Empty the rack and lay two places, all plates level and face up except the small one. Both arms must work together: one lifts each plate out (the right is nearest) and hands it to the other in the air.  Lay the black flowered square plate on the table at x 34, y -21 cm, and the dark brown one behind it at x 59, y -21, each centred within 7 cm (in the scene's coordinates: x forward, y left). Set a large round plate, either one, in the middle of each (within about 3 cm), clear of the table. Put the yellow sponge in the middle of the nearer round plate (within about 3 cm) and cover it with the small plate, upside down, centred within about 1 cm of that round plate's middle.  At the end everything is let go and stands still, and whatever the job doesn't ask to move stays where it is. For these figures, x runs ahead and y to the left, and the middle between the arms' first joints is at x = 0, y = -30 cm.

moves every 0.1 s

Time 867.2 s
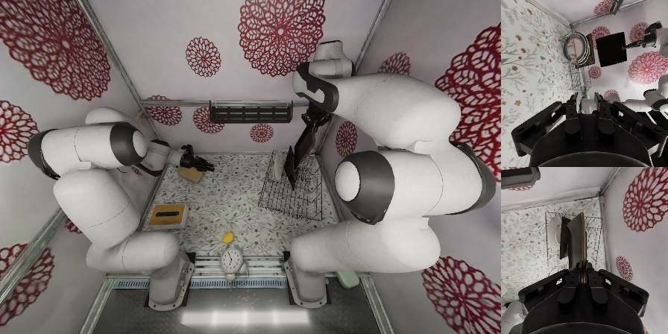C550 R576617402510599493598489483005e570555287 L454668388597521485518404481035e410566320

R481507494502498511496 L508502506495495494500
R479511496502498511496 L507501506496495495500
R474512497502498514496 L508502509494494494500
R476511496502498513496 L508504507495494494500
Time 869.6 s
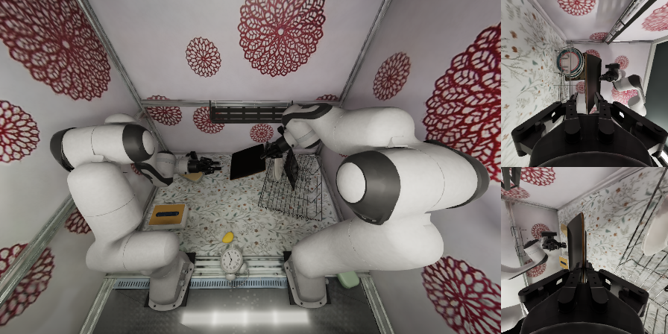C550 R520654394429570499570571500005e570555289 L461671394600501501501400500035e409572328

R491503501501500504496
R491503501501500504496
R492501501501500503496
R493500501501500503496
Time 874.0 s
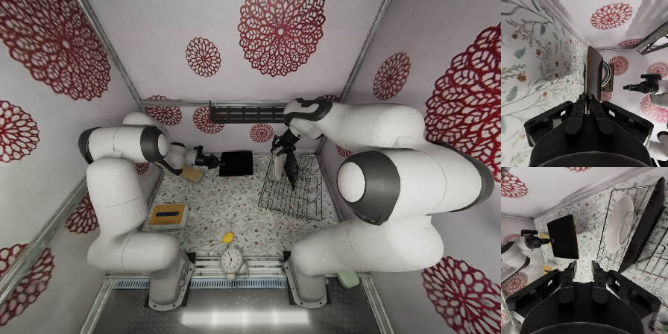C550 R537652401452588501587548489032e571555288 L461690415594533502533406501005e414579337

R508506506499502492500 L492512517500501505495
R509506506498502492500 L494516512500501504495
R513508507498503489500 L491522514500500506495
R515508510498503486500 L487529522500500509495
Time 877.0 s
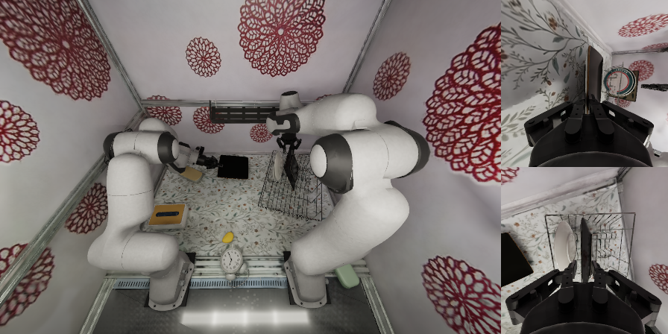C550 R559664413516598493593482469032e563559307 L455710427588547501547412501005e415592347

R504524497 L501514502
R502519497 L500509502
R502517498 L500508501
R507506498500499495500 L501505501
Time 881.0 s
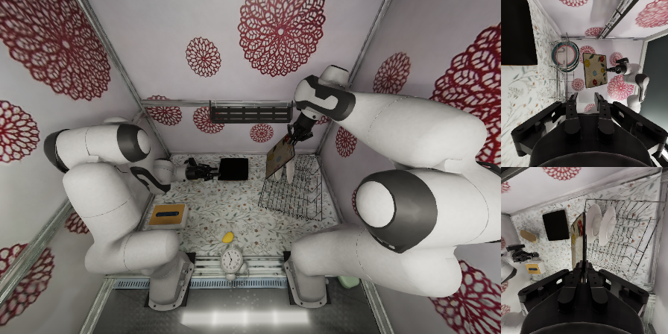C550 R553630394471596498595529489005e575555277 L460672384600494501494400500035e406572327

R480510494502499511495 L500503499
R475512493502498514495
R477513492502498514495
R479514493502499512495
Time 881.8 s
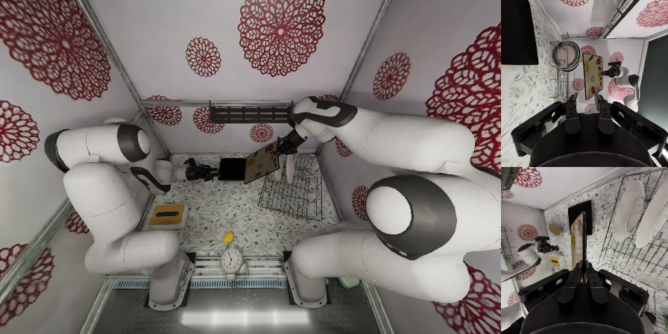C550 R534643388441580500580559495005e578556275 L460672384600495501495400500035e406572328

R472515495502498514495
R473517495502498513495
R476513498502499511495
R478509497502499510495
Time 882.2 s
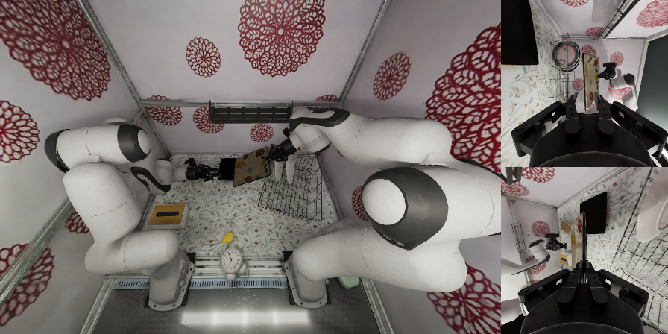C550 R524651386429570499570571499005e578555279 L460672384600495501495400500035e406572328

R482507498501499508495
R488503499501500507495
R489502499501500506495
R490500500501500505495
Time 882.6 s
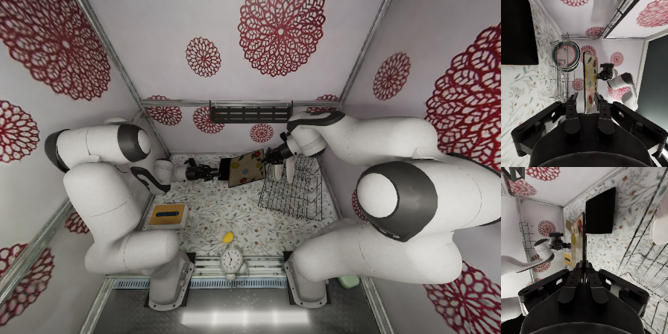C550 R519655385424565500565576500005e577555282 L460672384600495501495400500035e406572328

R490501499501499504495
R492500500500499504495
R493499500500500504495
R493499500501500504495
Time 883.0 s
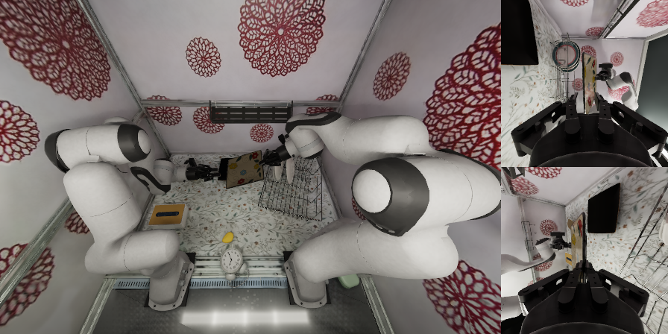C550 R517657385422562499562578501005e576555284 L460672384600495501495400500035e406572328

R492499500501500504495
R494499500500500503495
R497497500
R498494501
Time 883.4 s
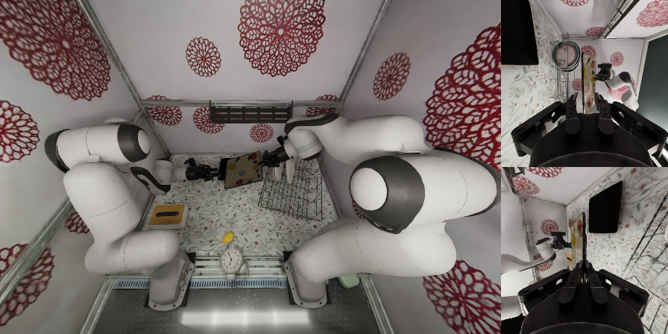C550 R515658385421561499561579501005e575555285 L460672384600495501495400500035e406572328

R498493501
R498494500
R498494500
R498496500
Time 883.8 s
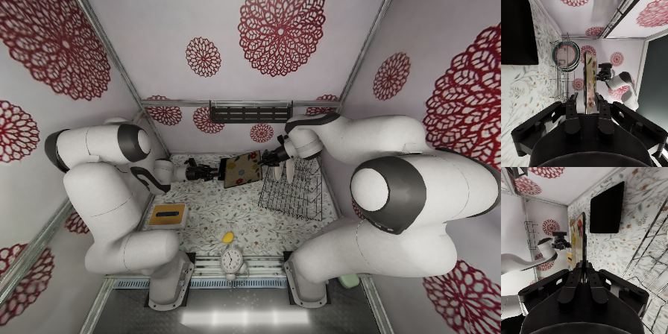C550 R515657385420560499560580501005e575555285 L460672384600495501495400500035e406572328

R499498500
hold
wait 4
L509499499
L518498499499499500500
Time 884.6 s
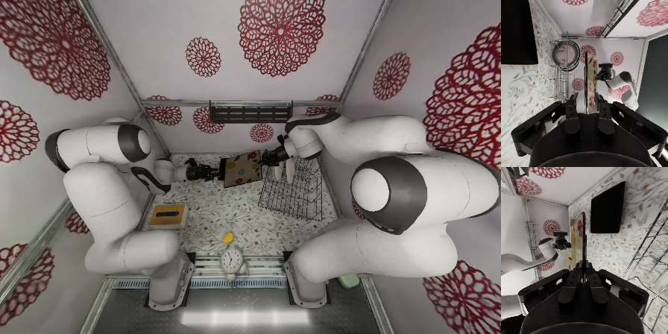C550 R515656385420560499560580501005e575555285 L462672384600494501494400500035e407572328

L527497499
L528497498
L523497499499498501465
L519498500499498501465
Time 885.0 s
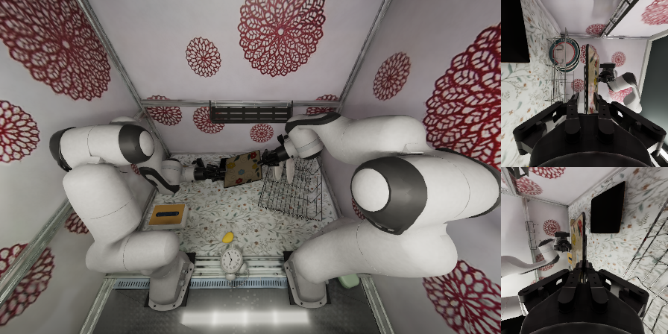C550 R515656385420560499560580501005e576555285 L473672383600495502495400501026e411570326

L510498499500498500469
L503498500500499500478
L498500500500499500487
L499500501500500501495
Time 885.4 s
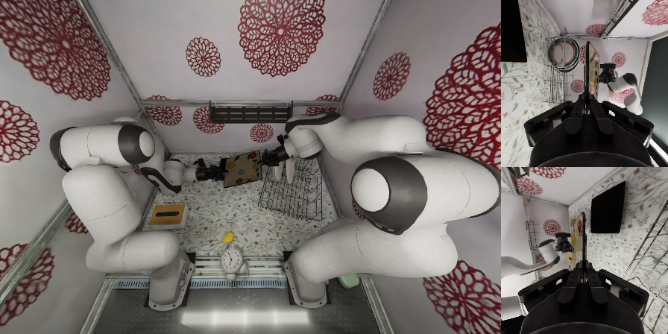C550 R515656385420560499560580501005e576555285 L474671383600494503494400501005e411570326

R501500500500500500525 L499500501500500501495
R502499500500500500525 L499500501500500501495
R506497500500500500525
R510495500500500500515 L500497499
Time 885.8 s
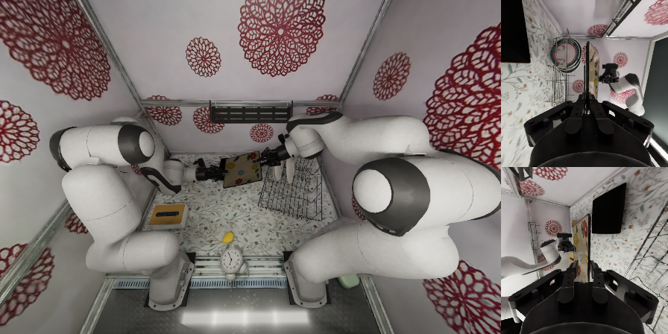C550 R516654385419559500559581501029e576555284 L474672383600496503496400501005e411570325

R520491499500500499506 L499498497500500500495
R528486499 L496502495500500502495
R531491504500501491500 L489512490500500508495
R529500508500503484500 L484519485500500512495
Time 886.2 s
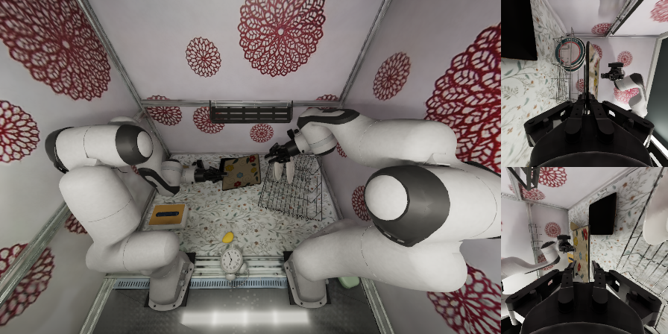C550 R527649386423564502564577500032e579556279 L471676380600504503504400501005e411568323

R517510510501504481500 L482522481500500514495
R512512509501504483500 L483521480500501513495
R510512506501502488500 L488516486500501510495
R511511506501502487500 L487516488500500510495
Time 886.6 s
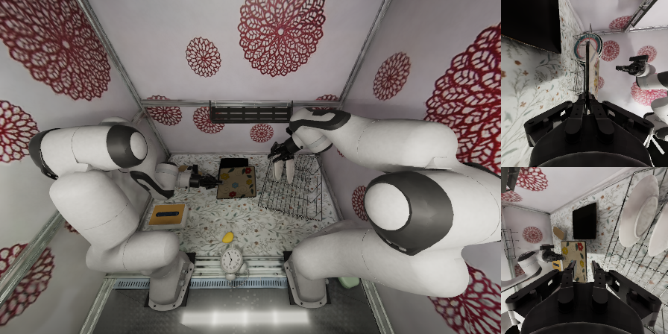C550 R532652390438578506578562498032e578556277 L464684374598522502522402501005e411565318

R513512509501503485500 L485520485500500512495
R510511508501503487500 L486519485500501511495
R508510507500503488500 L489519487500501508495
R512511508501503487500 L489524490500500509495
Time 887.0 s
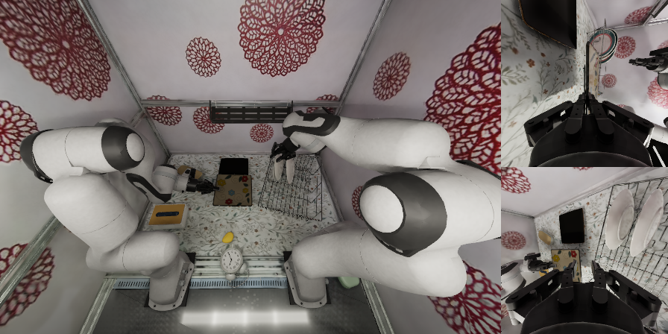C550 R536654393453588510588547494032e575555277 L459693368593537501537407501005e412564315

R511511509501503486500 L488529489500500510495
R511512510501503485500 L491526489501501507495
R515514512501504482500 L494523494501501505495
R515513513501504480500 L496515498
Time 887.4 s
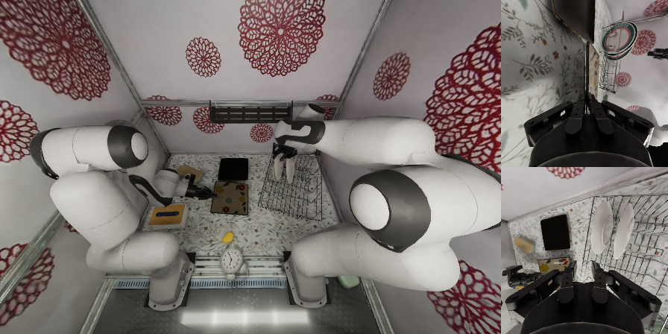C550 R541658397474596513596527489032e572555280 L455704364589546500546411500005e412565318

R515513512501504480500 L500505501
R516513513501505481500 L501497503
R516513513502504481500 L500498502
R515513513502504480500
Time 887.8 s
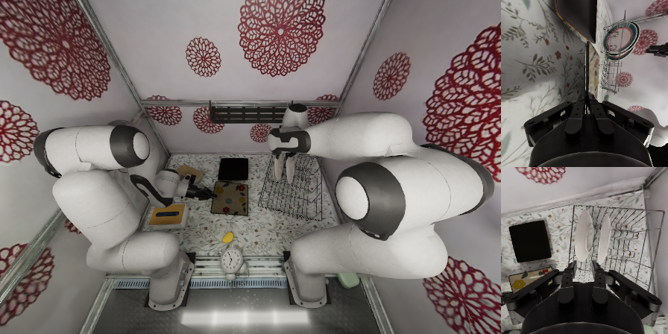C550 R547662402502599516598501483032e568555285 L455705364589546501546411500005e412566319

R513512512502504482500
R508508508501502489500
R507507506500501491500
R508506506500501491500
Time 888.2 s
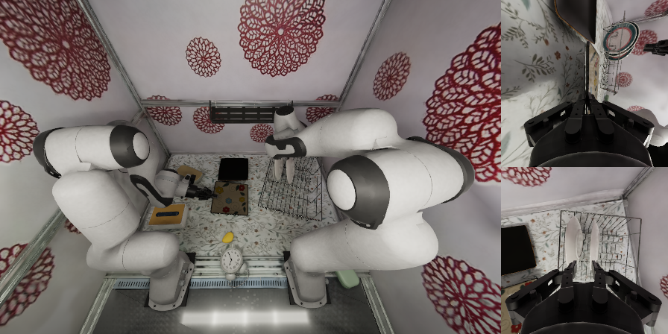C550 R552665405519597517596484478032e566555289 L455704364589546501546411500005e412566319

R506508507500502490500
R504508506500501492500
R503505504500500494500
R503505504500500495500
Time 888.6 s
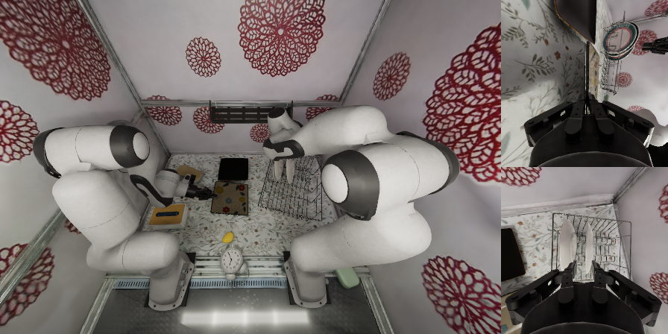C550 R554666406529594517594475476032e564556293 L455704364589546501546411500005e412566319

R504506504500501494500
R504507505500501493500
R501506503500499496500
R499504501
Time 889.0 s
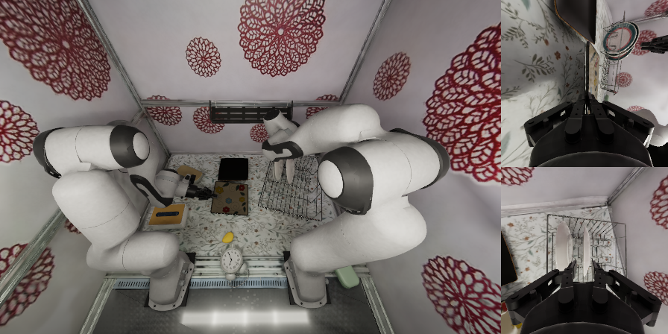C550 R555667408536592516591469474032e563556296 L455704364589546501546411500005e412566319

R499503501
R499503500
R499503500
R499503500
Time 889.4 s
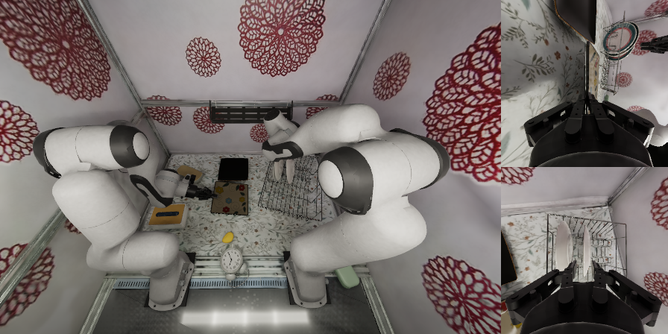C550 R555667408536592516592469475032e563556296 L455704364589546501546411500005e412566319

R500502501
hold
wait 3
R503508501 L501507500499500499495
R507515502 L501514500
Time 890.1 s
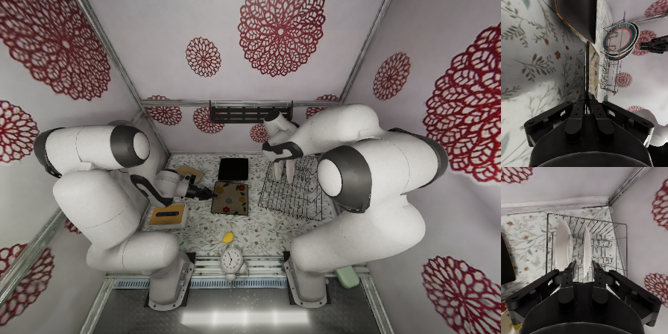C550 R556669408536592516592469475032e563557297 L455705364589546501546411501005e412566320

R510522502 L500517500
R511522503 L500515501
R509517502 L500509501
R508515502 L500509501
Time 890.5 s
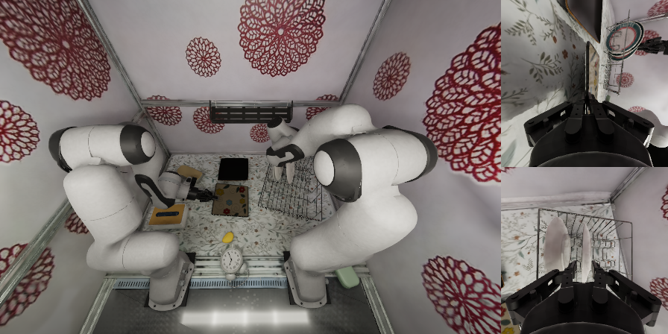C550 R560678409536592516592469475032e563558302 L455710364589545501545411501005e412570325

R507506500500501495494 L500507500
R507500498500503491494 L501504501
R506495498499505487491 L501504500500500501514
R506496498498505487495 L500506500500500502509
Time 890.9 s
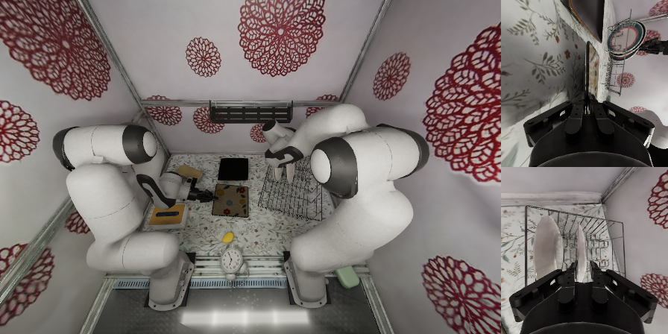C550 R562678408548587513586457472023e562559305 L455711364589546501546411501011e412570327

R509497499498505486487 L498509499500500505515
R509497498498505487491 L496511499499500508507
R505497499499503492482 L494508499499500509513
R500499500499501498488 L492504499500500509508
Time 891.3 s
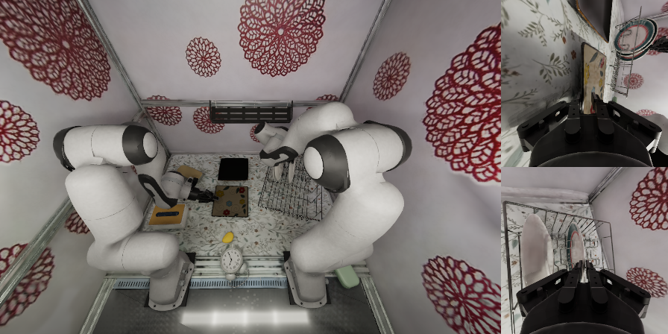C550 R565677408561579509577444469007e560560310 L454714364584554501554416501025e414569325

R501499500500500500491 L487501498500500506506
R501500499500501500495 L485500497
R501492498500501500495 L483492498499501497500
R500484498500500500495 L483484499500501493500
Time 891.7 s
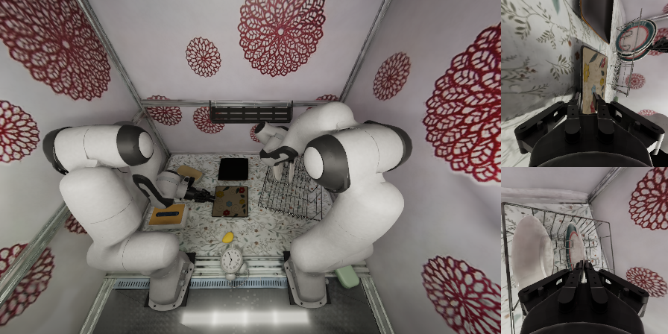C550 R565676408561579508577444469005e560560309 L449711364585553501553415501028e412567322

R500469499 L490474500500501493500
R500461499 L496471500499500496500
R500450499 L506465508499501494500
R500444499 L508463517500501491500
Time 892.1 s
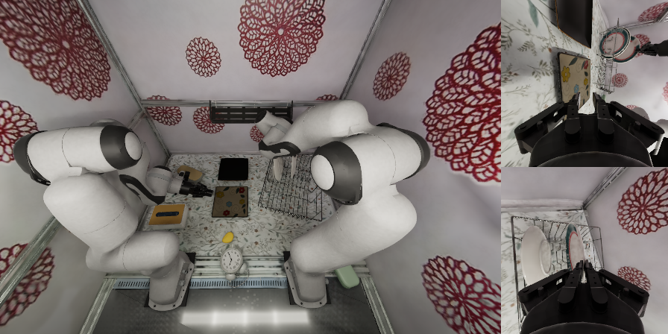C550 R565660408561579509577444469005e562557300 L449696367591543501543409501028e410564315

R504440498499500503495 L510468528500501488507
R508442498499499505495 L513474532500500488507
R514444499499498508495 L517477535499500487500
R517445499499498510495 L517477535500500487500
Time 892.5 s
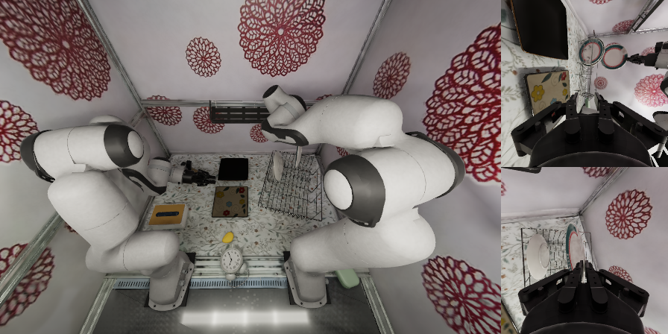C550 R569636408553584510582451471005e565555289 L456681380597523501523403500035e409565318

R511450496499497515495 L515476535500500488500
R505455495499495517495 L514477534500500488500
R491476492499495519495 L512483527500500491500
R483493491499495519495 L509490521499500493500
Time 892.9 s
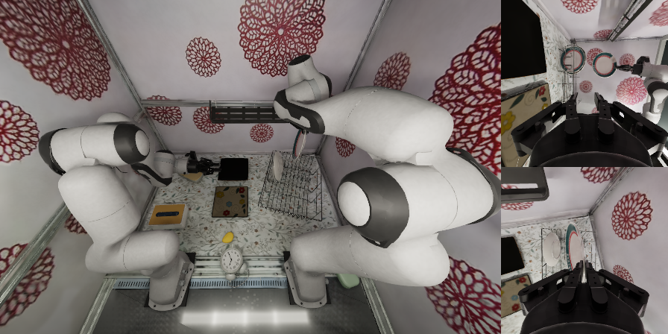C550 R569621406530595511593473477005e568555280 L461671393600507501507400499035e409569324

R476508490498495519495 L503499509
R475509491499495519495 L500504503
R474511490500495519495 L499507500
R472513492500495520495 L499507500
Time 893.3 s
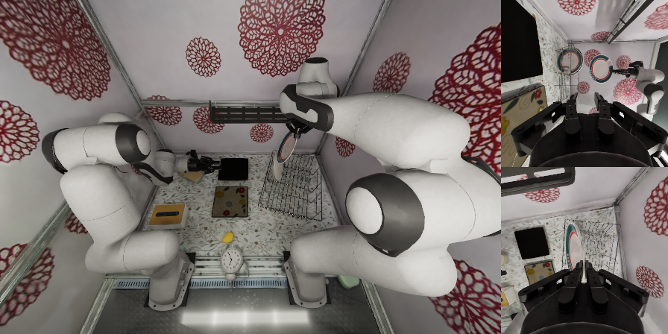C550 R559626402503599511599499484005e571555277 L462669394600504501504400500035e409570325

R471517492500495520495 L500506500
R471517493500495520495 L500506500
R470518493500495518495 L500504500
R470519493499495518495 L499503500
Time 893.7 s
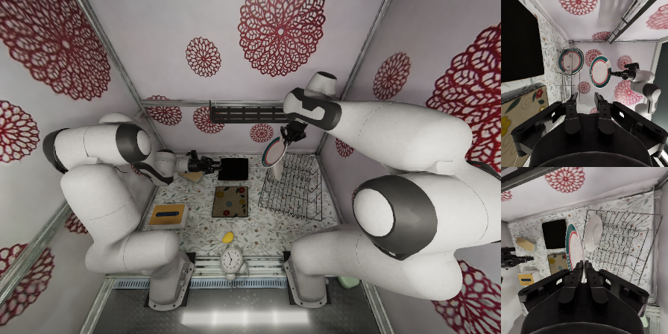C550 R547634399475597508596526491005e573555276 L462671394600505501505400500035e409570326

R479511497500497512495
R480512498500498512495
R475514496500497514495
R475515496500497513495
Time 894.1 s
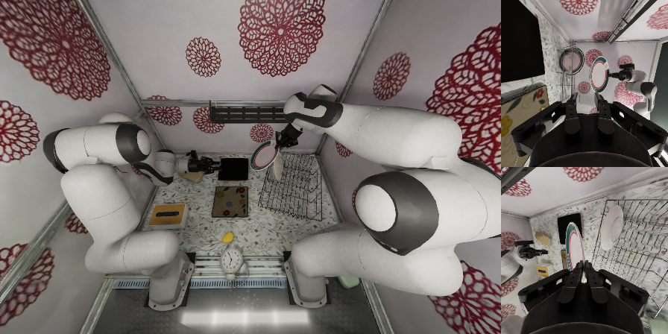C550 R537641397458590506590542494005e574555278 L462671394600506501506400500035e408570326

R478516499500497512495
R473514498500497514495
R473516497500497514495
R475517499500497512495
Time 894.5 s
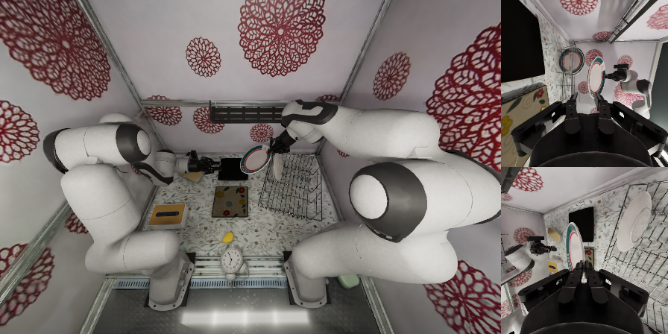C550 R528649396443582503582557498005e574555283 L462671394600506501506400500035e408570326

R475512499500498511495
R478511499500498510495
R483509499500498508495
R488504500500499506495
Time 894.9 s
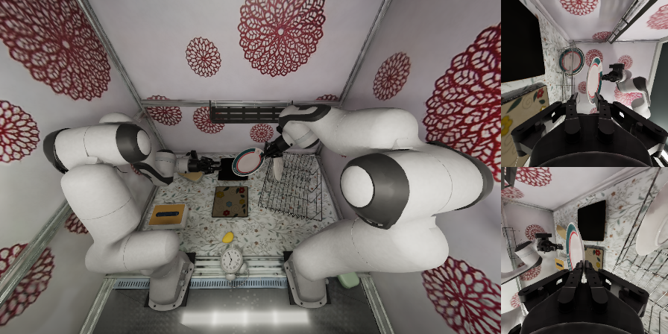C550 R520654395434575501575566500005e572555288 L462671394600506501506400500035e408570326

R490502500500499505495
R490502499500499505495
R491503499500499505495
R493503500500500504495
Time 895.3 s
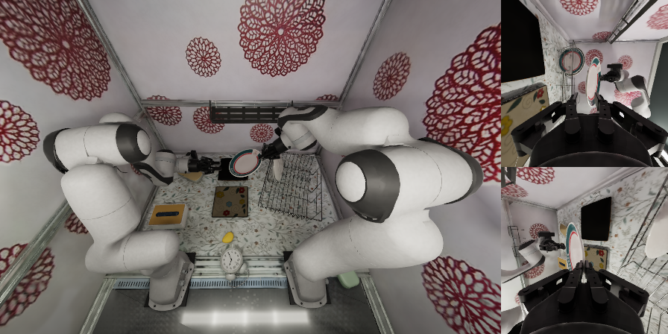C550 R517657395430571500571570500005e570555291 L462671394600506501506400500035e408570326

R492500500500500503495
R492500499500499503495
R492501500500499504495
R495500501500500503495
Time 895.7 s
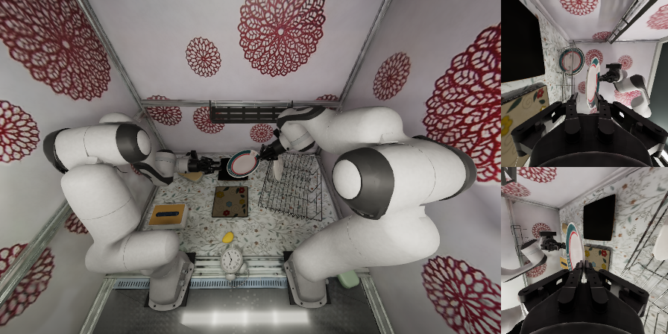C550 R514658394428569499569572501005e570556292 L462671394600506501506400500035e408570326

R497498501
R498496500
R498496500
R499497500
R499496500
R499497500
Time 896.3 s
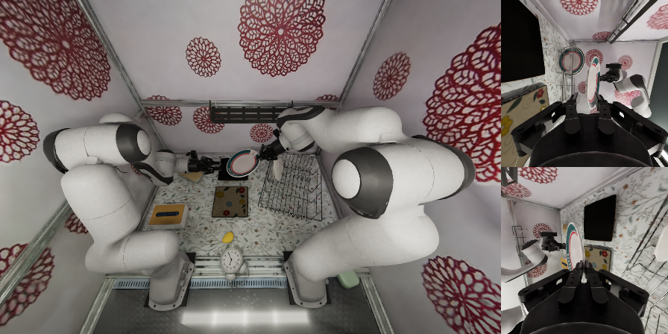C550 R514658395427568500568573501005e569556292 L462671394600506501506400500035e408570326

R499498500
hold
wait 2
L509500500
L518500500
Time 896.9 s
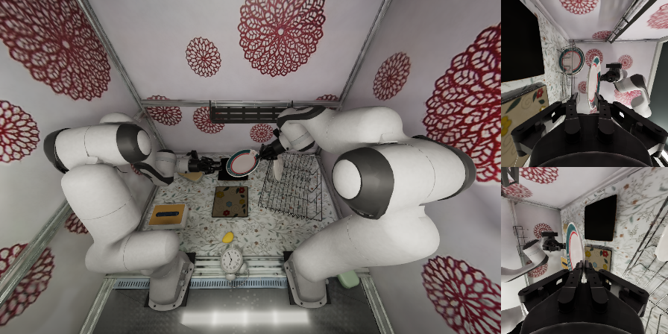C550 R514657395427568500568573501005e570556292 L463671394600505501505400500035e409570326

L526500501500500502500
L527500501
L522498501500499502465
L518499500500499501465
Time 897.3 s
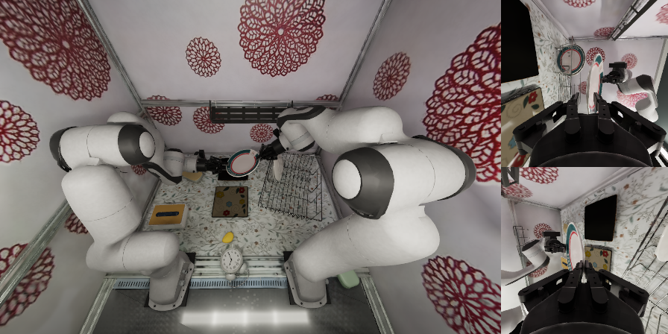C550 R514657395427568500568573501005e570556292 L474671394600508500508400500027e412569325

L509500500500499501469
L503498500500499500478
L499498501500499500487
L499499500500499500494
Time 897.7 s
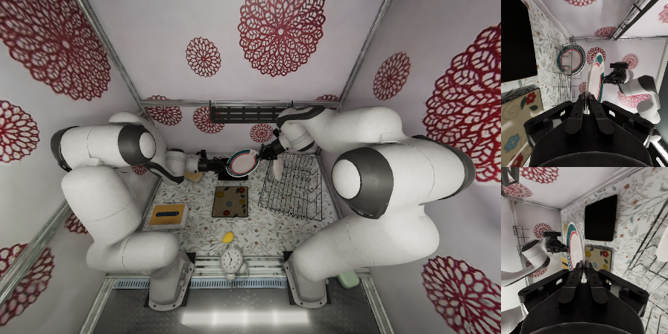C550 R513657395427568499568573501005e570556292 L475671394600508500508400501006e413569324

R501500499500500500525 L499499500500499500494
R502499499500500500525 L499499500500499500494
R506496500500500500525
R509494499500499500515 L501496500
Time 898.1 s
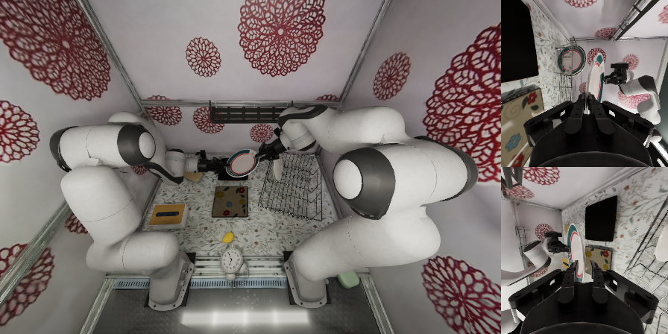C550 R515656395426567500567574501029e570556291 L475671394600508501508400500006e413569324

R517487499500499499506 L499500504500500501494
R523481499 L496505508500500503494
R524486502501502493493 L490513518500500508494
R521497504502504488493 L485519525500501510494
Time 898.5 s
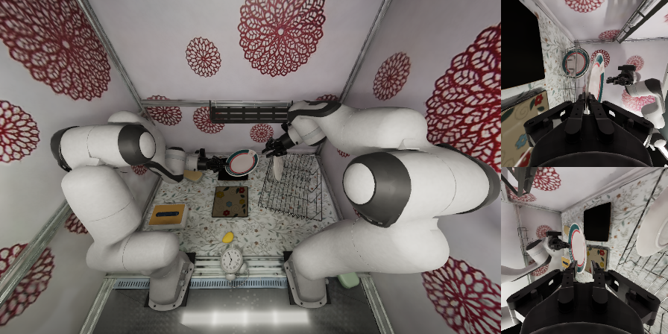C550 R524649396430571502571570500027e573555287 L472674399599516502516401500006e413569325

R510504504502503489495 L488515520500501508494
R505506502502502490500 L490514519499501507494
R508509504502503489500 L488517520499500510494
R507510505503504487500 L484520527500500512494
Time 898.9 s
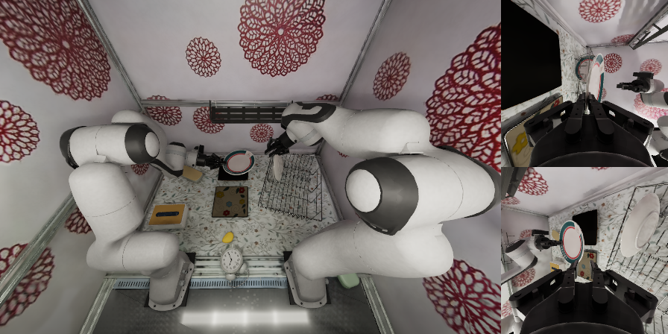C550 R527651399441581507581559499025e573555285 L467681408596529502529404501006e413572329

R505509505503503488500 L485520527500501511494
R508509505503504487500 L485522525499501511494
R508509505503504488500 L486521526499501511494
R507509505503504487500 L487523523500501510494
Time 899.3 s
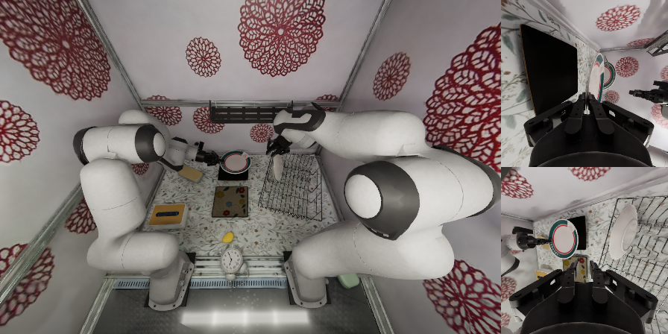C550 R530654401456589513589545496025e572555284 L461689418590544501544410501006e414577334

R507509505503503487500 L487526521500501509494
R507509506502503488500 L488528519500500508494
R507511507503504486500 L491526517500500507494
R509511509503505485500 L493522513500500505494
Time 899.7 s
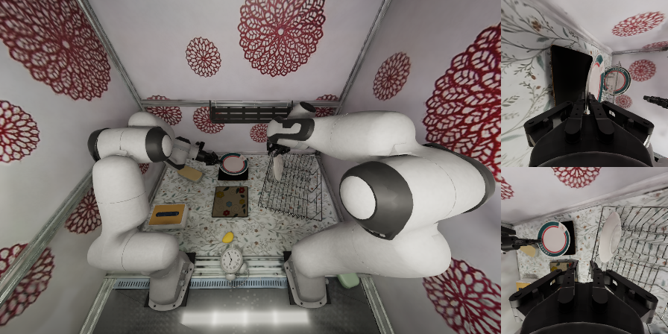C550 R533658404474595518596528492025e570555285 L456700425585553502553415500006e415583340

R505508506503503489500 L497516507499501503494
R507508506503503488500 L497508503
R510509508504504486500 L498501501
R504508506503503488500
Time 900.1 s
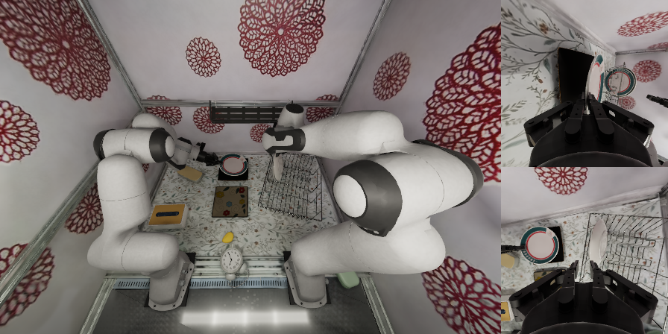C550 R536661406492597523599511488025e567555287 L456703427584554501554416501006e415585342

R502507505502502492500
R506504506502502492500
R505506505502502491500
R501506504502502491500
